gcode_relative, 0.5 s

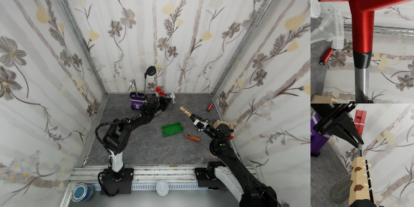R 289 -189 260, 77 64 -1, 46 -55 70, 27. L 443 -51 254, 62 -78 -13, 10 -9 99, 10. Camera -112 73 897, 63 -2 -78, -1 -100 1

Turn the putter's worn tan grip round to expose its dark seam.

T1 G91 G1 X-0.2 Y-0.2 Z0.4 A-1.3 B-1.3 C0.3 S0.0
T2 G91 G1 X1.7 Y0.7 Z0.7 A-0.4 B0.2 C0.8 S0.0
